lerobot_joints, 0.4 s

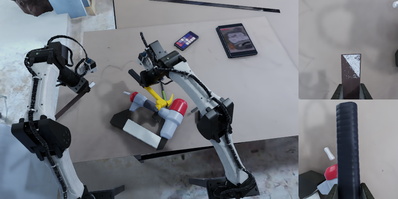R joints 28 146 145 -65 -21 9, 479 27 118, 16 50 -85, 44 -81 -39, 29. L joints 3 133 134 -87 12 47, 461 290 143, 8 -21 -97, -70 -71 10, 21. Camera 80 26 791, 42 -2 -91, -10 -100 -2
{"right_j1.pos": 28.3, "right_j2.pos": 145.5, "right_j3.pos": 144.9, "right_j4.pos": -65.4, "right_j5.pos": -21.2, "right_j6.pos": 9.2, "right_grip.pos": 31, "left_j1.pos": 3.1, "left_j2.pos": 133.0, "left_j3.pos": 133.9, "left_j4.pos": -87.2, "left_j5.pos": 12.1, "left_j6.pos": 47.0, "left_grip.pos": 22}

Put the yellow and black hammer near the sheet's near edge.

{"right_j1.pos": 23.1, "right_j2.pos": 138.1, "right_j3.pos": 132.5, "right_j4.pos": -64.5, "right_j5.pos": -24.7, "right_j6.pos": -3.9, "right_grip.pos": 0, "left_j1.pos": 3.1, "left_j2.pos": 133.0, "left_j3.pos": 133.9, "left_j4.pos": -87.2, "left_j5.pos": 12.1, "left_j6.pos": 47.0, "left_grip.pos": 0}
